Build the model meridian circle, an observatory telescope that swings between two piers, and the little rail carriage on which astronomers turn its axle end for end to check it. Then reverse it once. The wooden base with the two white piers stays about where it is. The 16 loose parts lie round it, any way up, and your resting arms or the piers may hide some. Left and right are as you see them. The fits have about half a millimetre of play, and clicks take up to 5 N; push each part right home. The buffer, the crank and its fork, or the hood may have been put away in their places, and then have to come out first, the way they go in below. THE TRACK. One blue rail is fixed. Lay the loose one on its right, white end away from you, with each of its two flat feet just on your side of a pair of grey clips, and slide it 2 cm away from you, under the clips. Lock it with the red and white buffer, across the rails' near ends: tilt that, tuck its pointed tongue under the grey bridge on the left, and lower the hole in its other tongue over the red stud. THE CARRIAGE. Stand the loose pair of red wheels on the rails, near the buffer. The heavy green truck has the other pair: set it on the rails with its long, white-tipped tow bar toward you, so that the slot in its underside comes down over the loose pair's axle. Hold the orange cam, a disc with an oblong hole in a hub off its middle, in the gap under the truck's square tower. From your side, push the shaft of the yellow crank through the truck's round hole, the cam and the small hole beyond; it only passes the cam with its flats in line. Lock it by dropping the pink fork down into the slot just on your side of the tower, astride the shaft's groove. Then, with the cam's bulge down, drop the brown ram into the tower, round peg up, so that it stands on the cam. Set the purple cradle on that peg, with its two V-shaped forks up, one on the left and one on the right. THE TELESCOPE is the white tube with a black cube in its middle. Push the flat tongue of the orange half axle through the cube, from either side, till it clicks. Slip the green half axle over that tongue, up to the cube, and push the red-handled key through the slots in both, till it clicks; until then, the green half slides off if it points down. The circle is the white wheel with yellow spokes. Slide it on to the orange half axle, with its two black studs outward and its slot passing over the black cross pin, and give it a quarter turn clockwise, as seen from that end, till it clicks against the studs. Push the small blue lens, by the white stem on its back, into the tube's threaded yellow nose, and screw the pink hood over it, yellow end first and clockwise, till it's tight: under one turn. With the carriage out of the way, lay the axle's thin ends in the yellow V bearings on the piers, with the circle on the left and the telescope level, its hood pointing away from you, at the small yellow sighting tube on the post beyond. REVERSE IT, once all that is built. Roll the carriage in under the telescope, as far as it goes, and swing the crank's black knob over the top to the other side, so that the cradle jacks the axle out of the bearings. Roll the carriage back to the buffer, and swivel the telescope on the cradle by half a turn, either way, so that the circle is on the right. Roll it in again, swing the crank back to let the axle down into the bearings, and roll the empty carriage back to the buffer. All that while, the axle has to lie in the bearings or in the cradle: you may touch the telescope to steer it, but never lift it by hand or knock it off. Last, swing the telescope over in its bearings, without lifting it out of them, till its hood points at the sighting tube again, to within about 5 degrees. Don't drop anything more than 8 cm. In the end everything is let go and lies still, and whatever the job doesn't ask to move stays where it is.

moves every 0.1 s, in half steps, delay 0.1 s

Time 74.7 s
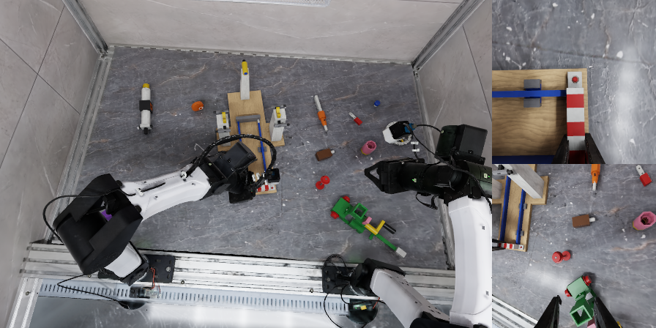C570 R576658302466585541594526523033 L508700300548588506510502400014

L492508499
L492508497
L494508496
L492508497
L494506498
L492508499
L494508496
L494508496
L494506498
L494506498
L494506498
L494506496
L494506498
L494506496
L498502500500500500490
L502498502502500498490
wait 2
L502498502502500498523
L502498502502500498523
